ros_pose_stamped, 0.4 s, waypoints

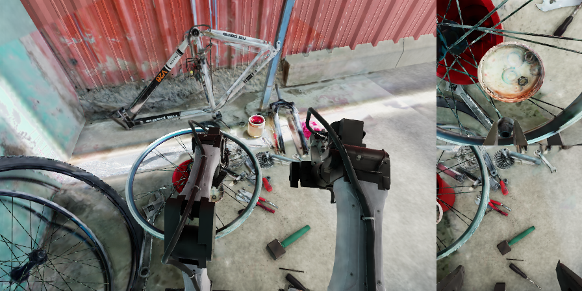R 279 -180 423, 48 0 -87, -3 -100 -1, 92. L 355 117 264, 11 10 -99, -50 -85 -14, 13. Camera -64 49 924, 68 4 -73, 3 -100 -3
right_pose: {position: {x: 0.2792, y: -0.1799, z: 0.4227}, orientation: {x: -0.968, y: 0.014, z: -0.250, w: 0.002}}
right_gripper: {position: 0.0918}
left_pose: {position: {x: 0.3547, y: 0.1169, z: 0.2644}, orientation: {x: -0.962, y: 0.263, z: -0.037, w: 0.063}}
left_gripper: {position: 0.0132}

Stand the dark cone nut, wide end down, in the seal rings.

right_pose: {position: {x: 0.2793, y: -0.1798, z: 0.4230}, orientation: {x: -0.968, y: 0.015, z: -0.251, w: 0.003}}
left_pose: {position: {x: 0.4624, y: 0.1740, z: 0.2634}, orientation: {x: -0.971, y: 0.197, z: -0.129, w: 0.049}}
left_gripper: {position: 0.0109}
